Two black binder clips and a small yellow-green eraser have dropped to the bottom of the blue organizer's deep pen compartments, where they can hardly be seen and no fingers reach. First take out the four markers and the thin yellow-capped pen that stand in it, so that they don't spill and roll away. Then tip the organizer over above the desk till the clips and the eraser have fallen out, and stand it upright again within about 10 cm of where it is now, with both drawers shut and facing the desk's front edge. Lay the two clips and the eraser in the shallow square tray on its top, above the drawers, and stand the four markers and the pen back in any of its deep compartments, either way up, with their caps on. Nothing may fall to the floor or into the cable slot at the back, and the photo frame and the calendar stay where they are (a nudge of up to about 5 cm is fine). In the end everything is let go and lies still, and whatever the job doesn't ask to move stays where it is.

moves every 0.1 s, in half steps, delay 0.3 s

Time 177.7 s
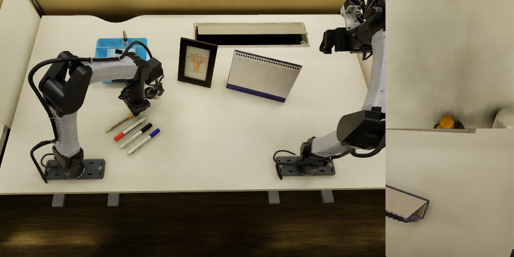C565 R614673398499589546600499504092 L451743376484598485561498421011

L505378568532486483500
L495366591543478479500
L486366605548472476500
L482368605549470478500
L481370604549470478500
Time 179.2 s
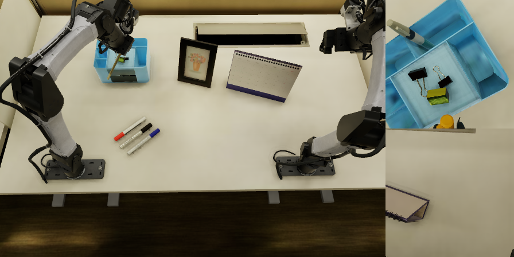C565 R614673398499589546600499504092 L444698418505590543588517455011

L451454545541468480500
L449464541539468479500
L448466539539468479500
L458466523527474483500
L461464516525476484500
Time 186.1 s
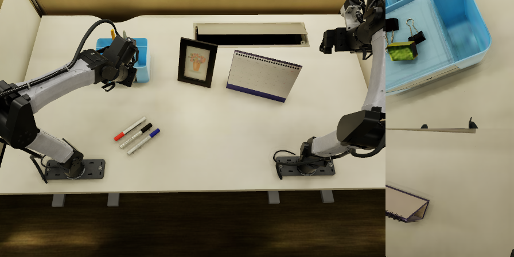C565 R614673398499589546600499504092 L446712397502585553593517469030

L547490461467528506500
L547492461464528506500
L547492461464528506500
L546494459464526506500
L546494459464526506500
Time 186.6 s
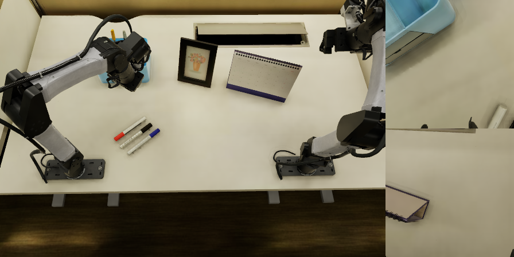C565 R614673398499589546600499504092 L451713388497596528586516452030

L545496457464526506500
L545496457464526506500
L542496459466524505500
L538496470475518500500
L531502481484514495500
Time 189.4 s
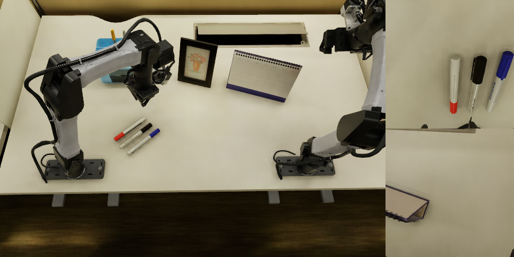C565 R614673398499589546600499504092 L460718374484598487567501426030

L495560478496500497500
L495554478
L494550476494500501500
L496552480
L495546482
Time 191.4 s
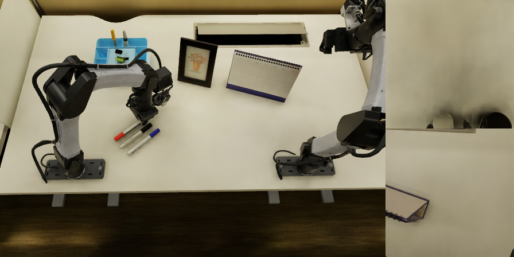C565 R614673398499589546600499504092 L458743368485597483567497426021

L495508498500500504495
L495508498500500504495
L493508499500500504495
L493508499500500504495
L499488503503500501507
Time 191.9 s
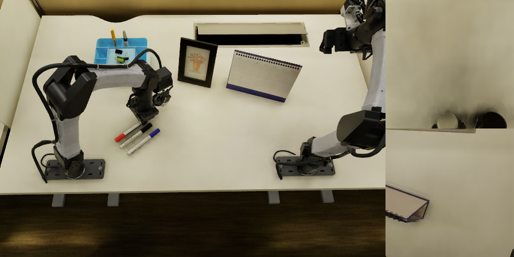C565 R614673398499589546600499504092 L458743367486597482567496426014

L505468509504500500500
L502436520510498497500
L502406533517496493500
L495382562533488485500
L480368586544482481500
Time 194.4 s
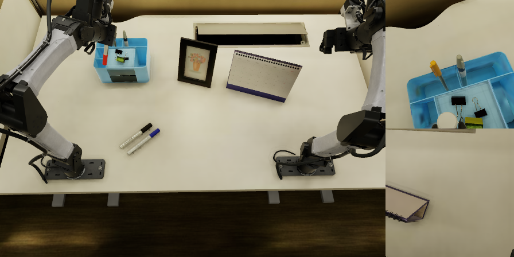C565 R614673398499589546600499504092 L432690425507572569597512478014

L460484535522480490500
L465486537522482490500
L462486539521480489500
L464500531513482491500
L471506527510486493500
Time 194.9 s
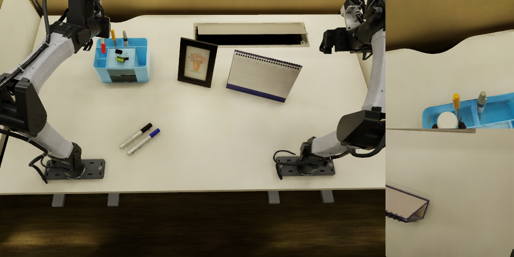C565 R614673398499589546600499504092 L426686436504556582599507490014

L474506523511488494500
L475502521509488495500
L477504517506488494500
L477502517506488494500
L477502517508488493500
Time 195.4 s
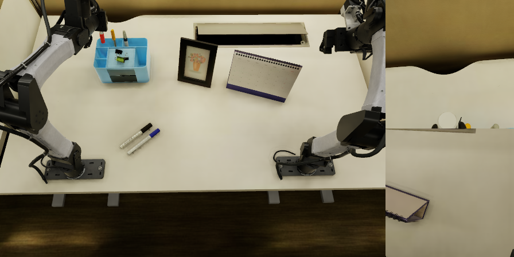C565 R614673398499589546600499504092 L423685442501546589600503497014

L476502518507488496500
L479504511504490495500
L481504506501492497500
L484502504501494497500
L486502503502494499500
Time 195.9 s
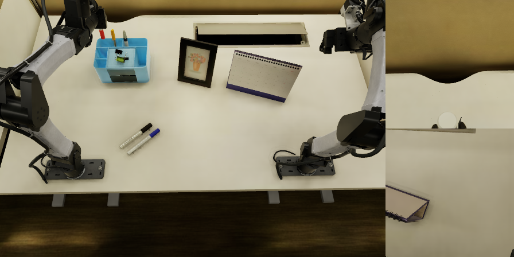C565 R614673398499589546600499504092 L421684445499541591600500501014

L488502502
L488502502
L488502502
L488502502
L488502502
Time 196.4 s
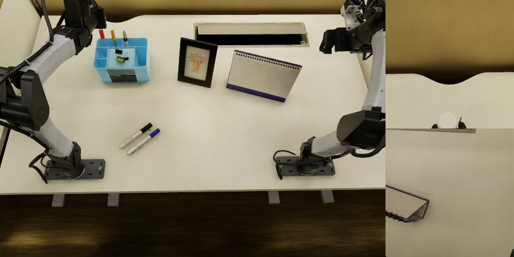C565 R614673398499589546600499504092 L420685446498541591600500502014

L488502502
L488502502
L488502502
L489502501
L492502502
L496502500
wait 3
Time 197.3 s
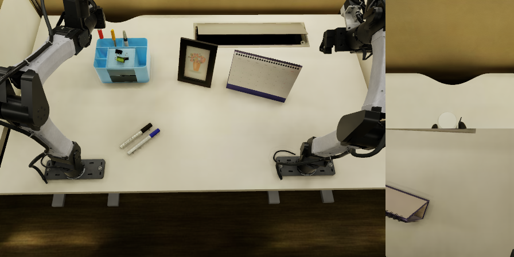C565 R614673398499589546600499504092 L419685446496541591600500504014

hold
L500522500
L502546499
L502576495
L501590493
L502576495493500499500
L503574494
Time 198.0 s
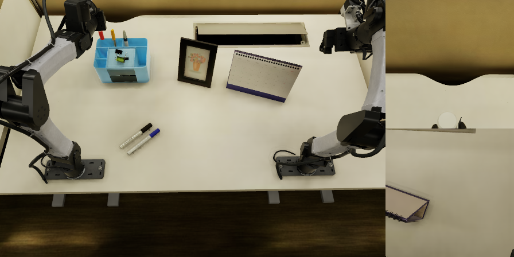C565 R614673398499589546600499504092 L419689446496539592600499505014

L504572495
L503560494
L505560493
L506548494
L505538497
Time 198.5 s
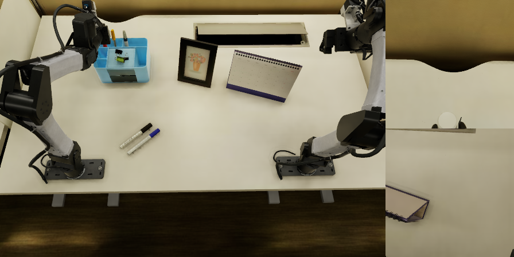C565 R614673398499589546600499504092 L419705445496540592600498505014

L507534496
L508518498
L506506499
L506500499500502500514
L507500501500502500514
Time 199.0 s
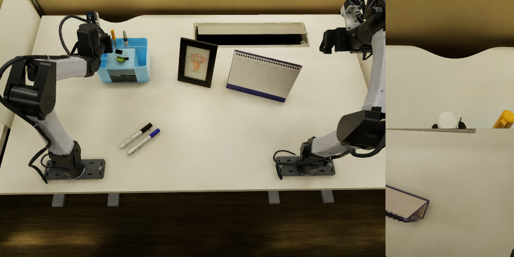C565 R614673398499589546600499504092 L418714444496541591600499505014

L509500500500504500508
L509502500
L508502498
L508502498
L510482481502504499500
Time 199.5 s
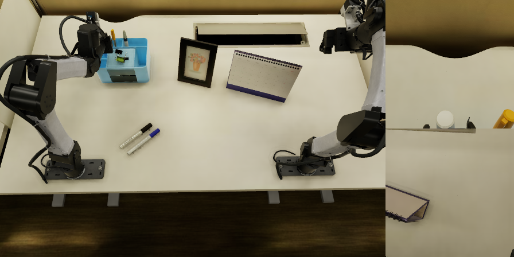C565 R614673398499589546600499504092 L418714444496541591600499506027

L515458465
L524436439497510504500
L533408427497516506500
L546420434489524508500
L548448447478528514500
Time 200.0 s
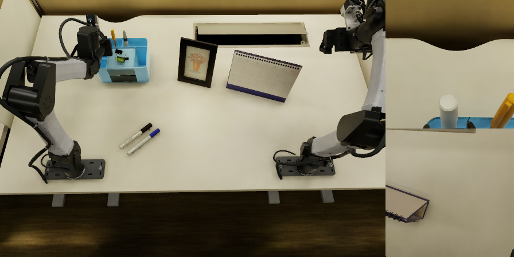C565 R614673398499589546600499504092 L418715440495545589600500506027

L553466460472532515500
L559456470475534513500
L560450472479534511505
L558454473479534511505
L560462468476534511500
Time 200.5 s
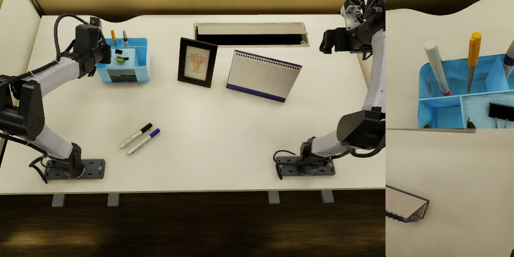C565 R614673398499589546600499504092 L422712426499565576599508494027

L562470464474534512500
L569480456470534512500
L570484448468534513500
L572482445471532509500
L574480444473530508500
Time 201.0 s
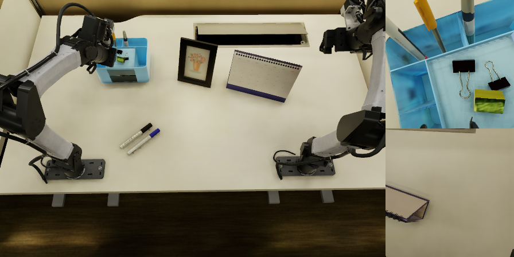C565 R614673398499589546600499504092 L429711416502583556596515475031

L560480460481522503500
L560482460481520503500
L561484449478520505500
L563486448480518504500
L566486446480518502500
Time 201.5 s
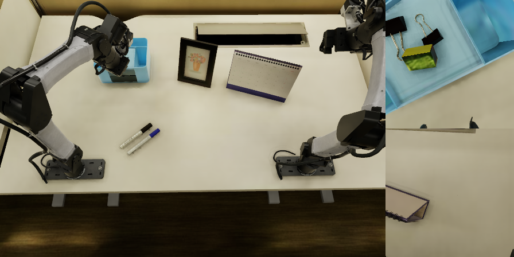C565 R614673398499589546600499504092 L439712403501594534588515456031

L565486440479516502500
L567488439478516501500
L569490438476516502500
L569490433474516503500
L569492433476514502500
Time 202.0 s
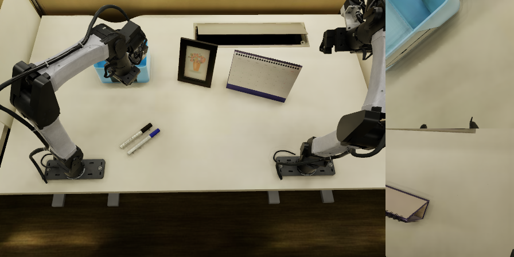C565 R614673398499589546600499504092 L448713391495599516581514443031

L569492431476514502500
L565490435476512502500
L559490441478512501500
L552490449481510499500
L541498458485506497500
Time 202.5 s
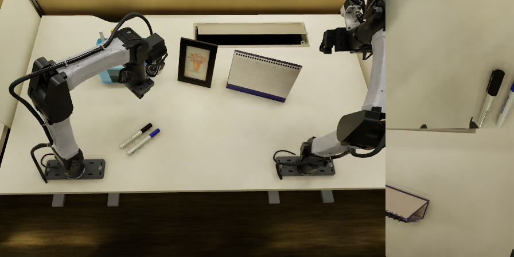C565 R614673398499589546600499504092 L458714378488599500573509432031

L534502466488504495500
L526504472491504496500
L522504474492504498500
L519506472490504499500
L517508473491504500500
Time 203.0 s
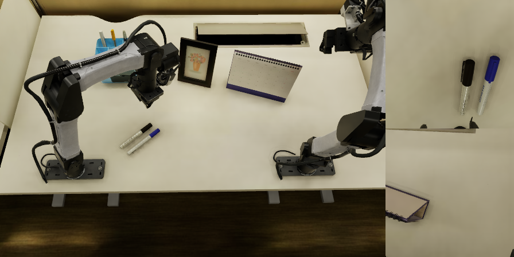C565 R614673398499589546600499504092 L464716371485598491569504428031

L514510472491504500500
L514512472491504500500
L512510475491504500500
L509508479493502499500
L508504482493502499500
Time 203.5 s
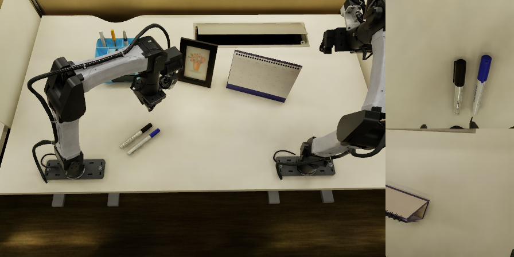C565 R614673398499589546600499504092 L466717369484598488568502427031

L508502482493502499500
L509502484495502498500
L508502485495502498500
L508500485495502498500
L508500485495502498500
L508500485495502498500
L508500485495502498500
L508500485495502498500
L506500485
L503500489
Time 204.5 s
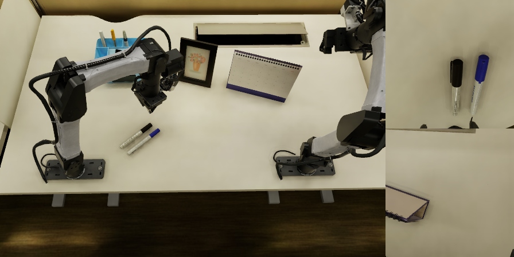C565 R614673398499589546600499504092 L467718368484598487568502427031

L502500495
L500500496
hold
hold
hold
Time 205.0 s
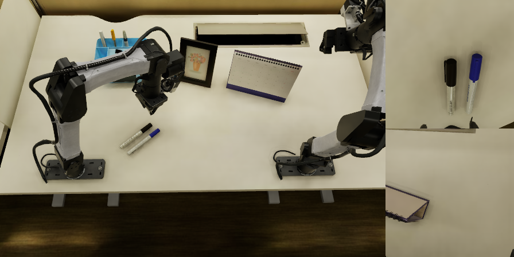C565 R614673398499589546600499504092 L468718366485598485567500426031

hold
L493530492
L489560488
L488556486
L488552486
L493558490503498496500
L487552489
L487544489500498500500
L493540492
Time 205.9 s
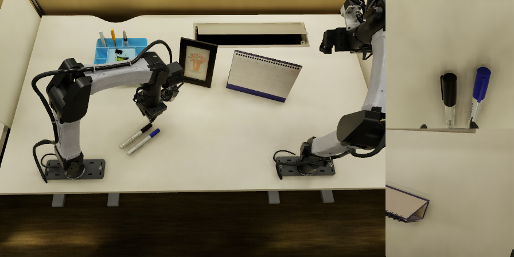C565 R614673398499589546600499504092 L466731364483597484567500426031

L495530496
L495520496
L496514497501498502500
L499514498
L499516498
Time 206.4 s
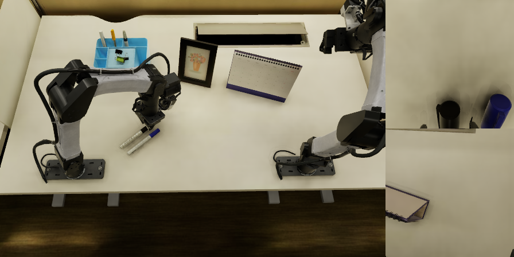C565 R614673398499589546600499504092 L463740362484597484568500427031

L497516499
L498510501
L498506501
L499504503500500500495
L499504503500500500495
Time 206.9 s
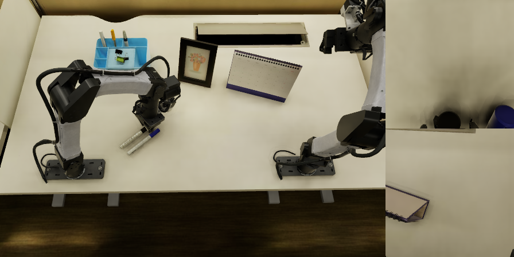C565 R614673398499589546600499504092 L463743361483597484568500427031

L499504503500500500494
L499504503501500502494
L499504503501500502494
L498504505501500502494
L498504505501500502494
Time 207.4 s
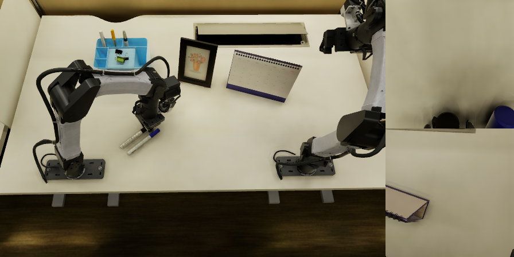C565 R614673398499589546600499504092 L463743361483597483569499427024

L498502505503500501494
L497502506503502501494
L497502506503502501495
L497504506503502501495
L503484510504500500507
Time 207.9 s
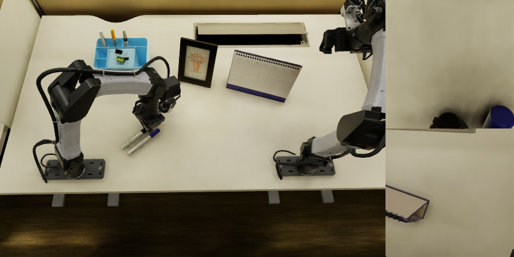C565 R614673398499589546600499504092 L463743361484597482569498427017

L508464514505502497500
L507434526512498493500
L509406538518496488500
L494390565533490482500
L476382586545484478500
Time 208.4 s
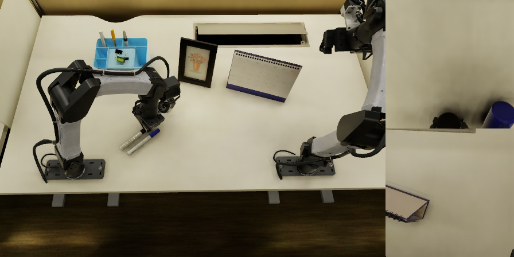C565 R614673398499589546600499504092 L463742360482597481569499427017

L454386600552476479500
L442394602554474482500
L438402600553474485500
L436408596551476486500
L435410594551476486500
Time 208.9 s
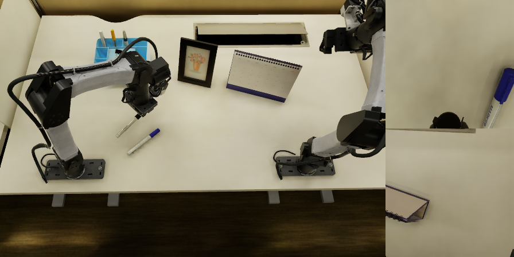C565 R614673398499589546600499504092 L459726370493600497575504434017

L433410591552476488500
L434408588551476488500
L432408585549478489500
L432410585549478489500
L432408585551476488500
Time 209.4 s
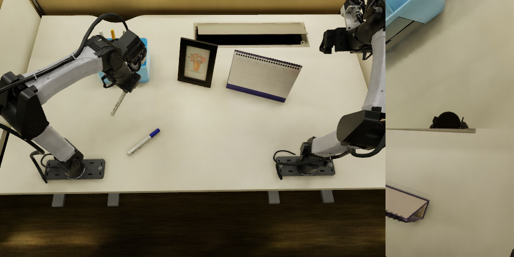C565 R614673398499589546600499504092 L449710387503596527587511451017

L434416576547478490500
L435426569544478492500
L445446550532482496500
L444450548532482496500
L442448556536480492500
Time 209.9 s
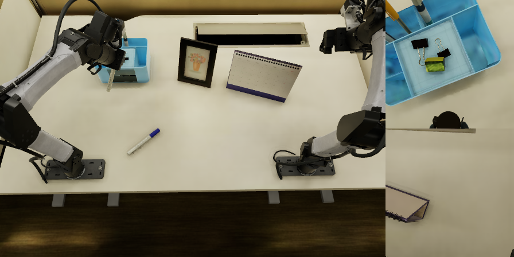C565 R614673398499589546600499504092 L439697404508583555595512470017

L447450545533482494500
L444452544533482494500
L444452551536480492500
L447458540529482495500
L450466534527482495500
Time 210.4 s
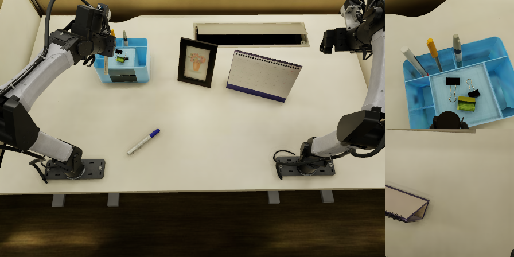C565 R614673398499589546600499504092 L432691416506570571598509483017

L453468535527484495500
L451472536527482495500
L455478527520484496500
L462484523516486496500
L463486520514486497500
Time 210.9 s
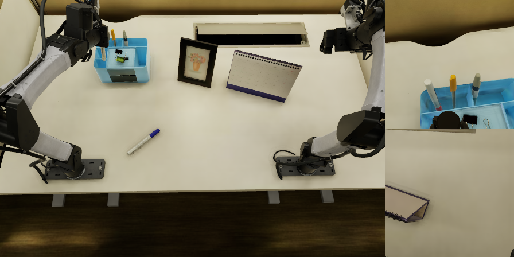C565 R614673398499589546600499504092 L426687426504555583600504493017

L468490520512486498500
L468494517511488499500
L468492517511488499500
L467492515510488497500
L467490515510488497500
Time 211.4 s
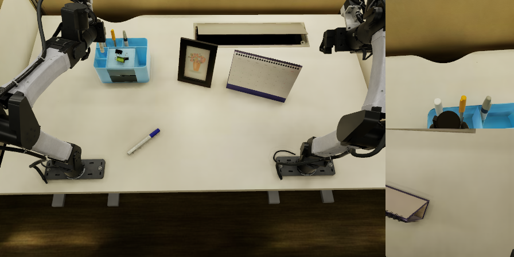C565 R614673398499589546600499504092 L423685431501546589600501498017

L472492511506488499500
L476494506504490500500
L479492502504492503500
L479490502505492502500
L479490502505492502500
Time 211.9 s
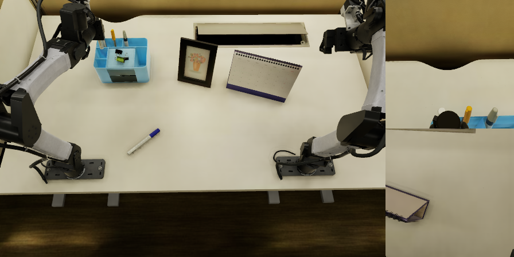C565 R614673398499589546600499504092 L421685433500543590600498501017

L479490502504492503500
L479488502504492503500
L479488502504492503500
L479488502504492503500
L480488502504492503500
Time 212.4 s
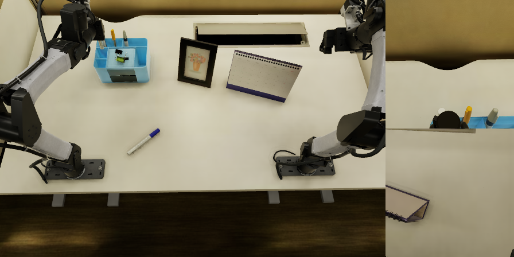C565 R614673398499589546600499504092 L421686434500542591600498501017

L483488502504494503500
L488490502
L489490501
L491490500
L494490501
L494490501
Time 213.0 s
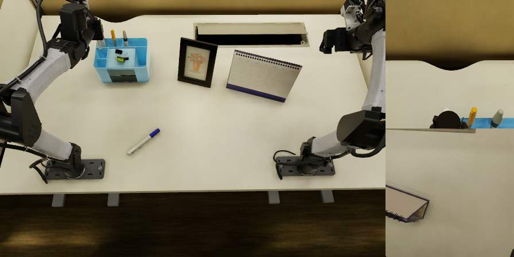C565 R614673398499589546600499504092 L419686434497542591600499504017

L494490501
L494490501
L494490501
L494490501
L496490500
L497492499
L500492500
L500492500
L500492500
L500492500
L500492500
L500492500
L500494500
L500494500
L500494500
L499494498
L499494498
L500518496
L502540495504500498500
L501576488
L502596483493500499500
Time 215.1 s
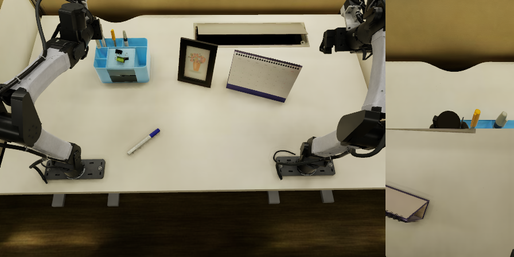C565 R614673398499589546600499504092 L418685434496541591600499505017

L503584485493500499500
L505588488493500499500
L508598489493502499500
L507590487489502501500
L509584486489502501500
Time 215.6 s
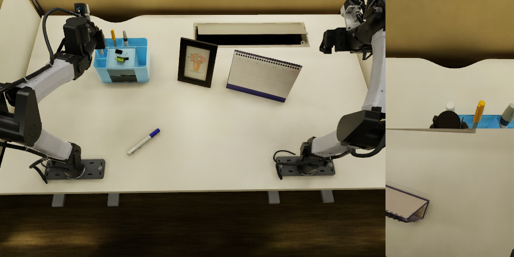C565 R614673398499589546600499504092 L418695433496537593600498505017

L510568490493502499500
L509560491493502499500
L508558489491502500500
L509540491493502499500
L507530492493502499500
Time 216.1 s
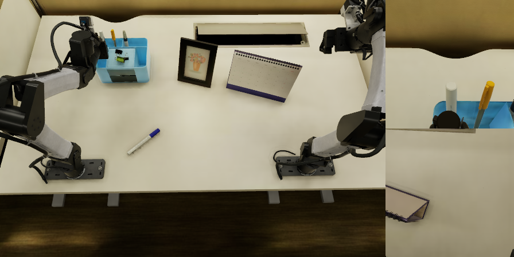C565 R614673398499589546600499504092 L418707432496537593600498505017

L508524493493502499514
L508524493493502499514
L510522493493502499508
L510522493493502499500
L508524493493502499500
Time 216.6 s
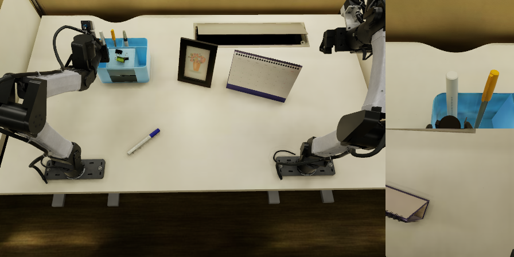C565 R614673398499589546600499504092 L417710432496538592600499505026

L508522493495502498500
L511502474
L513482457497502499500
L523458433492508502500
L536436424488514504500
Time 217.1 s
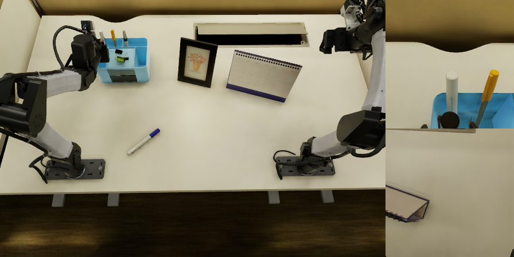C565 R614673398499589546600499504092 L417710432496538592600499505030

L543454433480520509500
L549468455476524511500
L552480470473526513500
L555486470470528512500
L557488471469528510500
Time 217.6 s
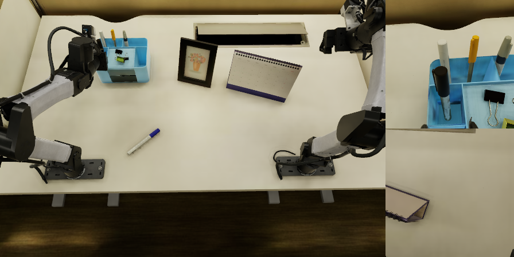C565 R614673398499589546600499504092 L420707418499552585600505499030

L558494473469528510500
L562502467465530510500
L564506459463530511500
L573500454463530511500
L577500449465528510500
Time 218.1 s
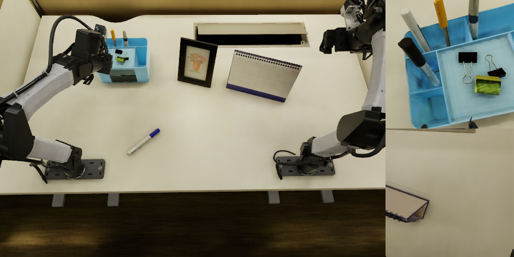C565 R614673398499589546600499504092 L427708410502573568598513482030

L578502446464526508500
L576504443464524508500
L561500458475516504500
L563500457476514502500
L564502447472512504500
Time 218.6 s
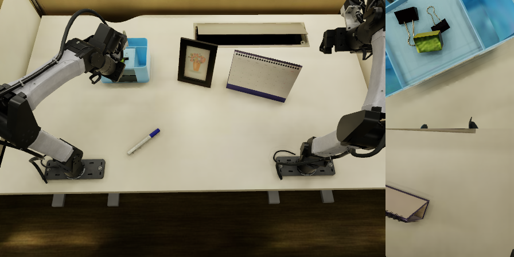C565 R614673398499589546600499504092 L438710398502590543590517460030

L565504449474512503500
L565508444474512503500
L567506439472512506500
L569506438472512506500
L572508436472510506500
